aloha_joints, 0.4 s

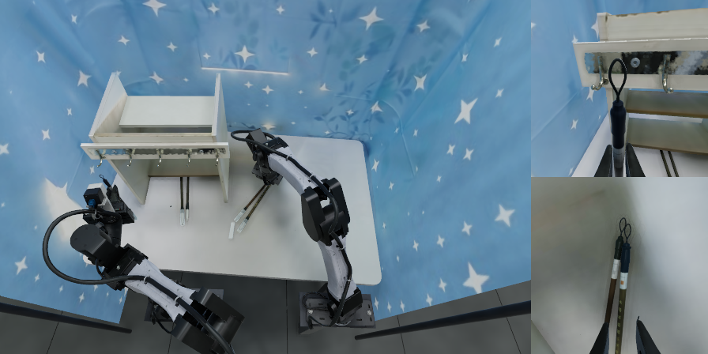R joints 31 127 109 -61 12 55, 427 -10 79, 27 -6 -96, -41 -91 -6, 21. L joints 61 46 26 19 48 4, 243 410 284, 97 23 -1, 23 -97 -5, 9. Camera -117 10 947, 53 0 -85, 3 -100 2
[1.064, 0.809, 0.457, 0.332, 0.843, 0.068, 0.10, 0.541, 2.220, 1.902, -1.058, 0.204, 0.960, 0.23]

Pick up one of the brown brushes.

[1.064, 0.991, 0.441, 0.519, 0.863, 0.017, 0.00, 0.502, 2.339, 2.071, -1.157, 0.112, 0.967, 0.22]
